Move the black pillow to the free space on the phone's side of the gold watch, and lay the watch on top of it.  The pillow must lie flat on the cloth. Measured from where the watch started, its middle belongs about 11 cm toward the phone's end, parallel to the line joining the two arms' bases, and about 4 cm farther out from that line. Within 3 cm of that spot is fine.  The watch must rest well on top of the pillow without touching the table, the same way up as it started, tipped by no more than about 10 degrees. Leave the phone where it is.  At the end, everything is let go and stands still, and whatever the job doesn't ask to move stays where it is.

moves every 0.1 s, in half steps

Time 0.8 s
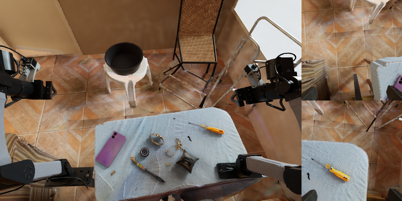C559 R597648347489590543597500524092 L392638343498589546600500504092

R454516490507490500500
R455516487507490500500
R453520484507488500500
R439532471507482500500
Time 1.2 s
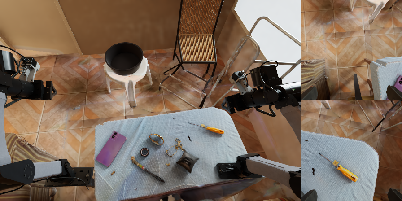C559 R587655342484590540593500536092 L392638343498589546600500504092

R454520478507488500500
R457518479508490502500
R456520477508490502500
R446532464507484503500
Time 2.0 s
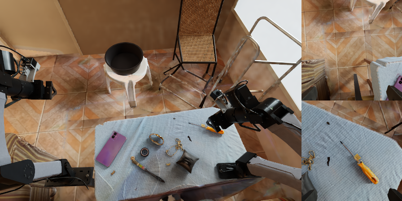C559 R571667328477591534583500556092 L392638343498589546600500504092

R465522469507494503500
R467520471507496503500
R463520466508494505500
R455530452507488503500
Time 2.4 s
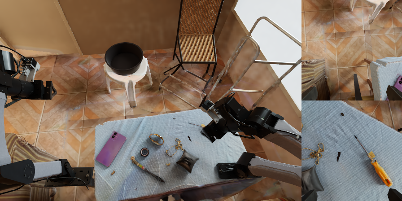C559 R564673320475592530577500564092 L392638343498589546600500504092

R468520466507494503500
R469518467508496505500
R467520464508496505500
R462530448506492506500
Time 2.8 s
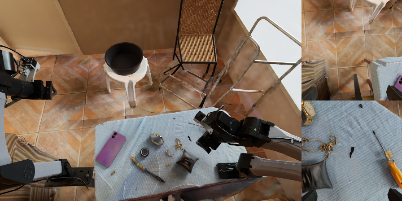C559 R559678311473592528570499571092 L392638343498589546600500504092

R471520464506496506500
R472520465506498506500
R469520460506498506500
R468526449505494504500
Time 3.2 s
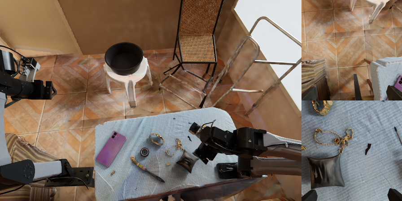C559 R554683302471592526564499577092 L392638343498589546600500504092

R474524460503498505500
R478520471503502505500
R480514477503502505500
R482512478
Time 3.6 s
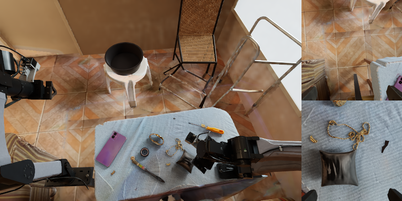C559 R551687295469592523560500580092 L392638343498589546600500504092

R485512483504502502500
R488510488504502502500
R490508492505502501500
R491506493505502501500
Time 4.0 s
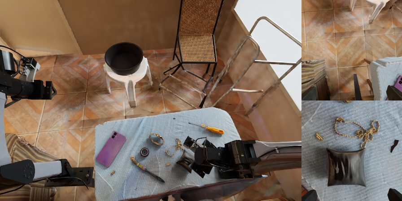C559 R550689291469592522558500582092 L392638343498589546600500504092

R493506492505502501500
R494508494504504502500
R495506496504504502500
R497504502504504502500
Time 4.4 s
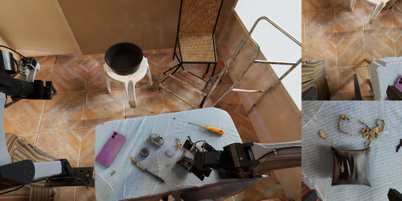C559 R549690289468592522557500582092 L392638343498589546600500504092

R496502505505504501500
R499500505505504501500
R500500507505504501500
R500500507505504501500
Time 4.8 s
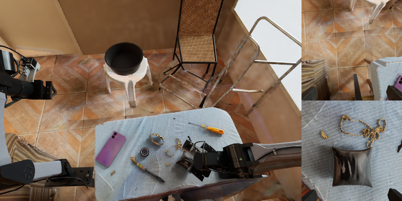C559 R549690289468592522557500582092 L392638343498589546600500504092

R500500507505504501500
R500500507
R500500504
hold
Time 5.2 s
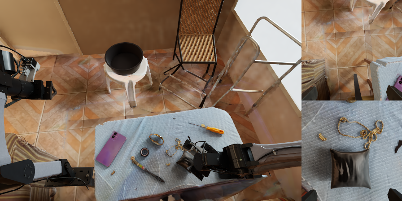C559 R549690290468592525558499581092 L392638343498589546600500504092

hold
hold
hold
R491516501
R483534503
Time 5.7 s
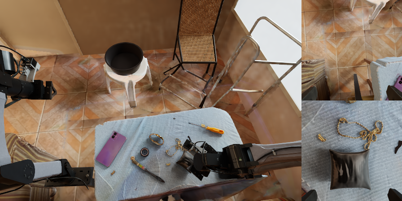C559 R548691290468591525559498581092 L392638343498589546600500504092

R478552506
R476556507
R474546506
R475530505500496507500
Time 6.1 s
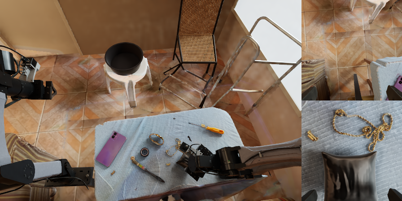C559 R548700290471592525559496581092 L392638343498589546600500504092

R477522504500496507500
R481518504499496505500
R486520504
R490520503
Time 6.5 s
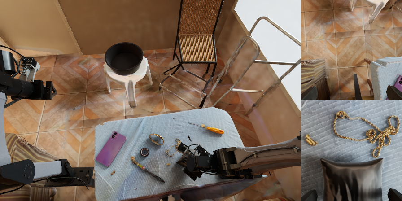C559 R545704291468591526559498581092 L392638343498589546600500504092

R492518502
R494518501
R494518501
R494514501
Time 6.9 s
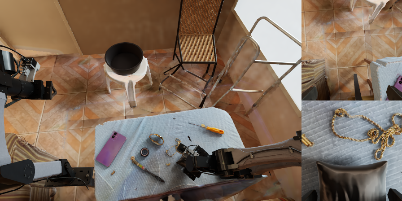C559 R545707291468591526559498581092 L392638343498589546600500504092

R496510500
R496504500
R497502499
hold
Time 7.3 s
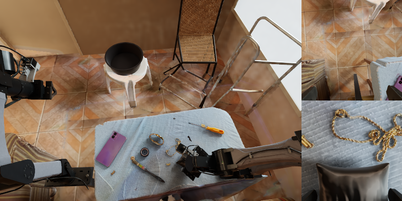C559 R545707291467591526559498581092 L392638343498589546600500504092

hold
hold
R498504497
R499502494
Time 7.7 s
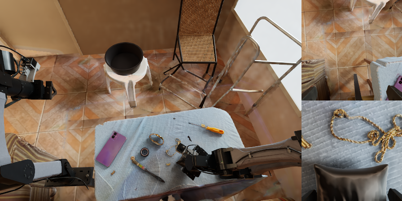C559 R545708292468591526558498581092 L392638343498589546600500504092

R500502496
R498500497
hold
hold
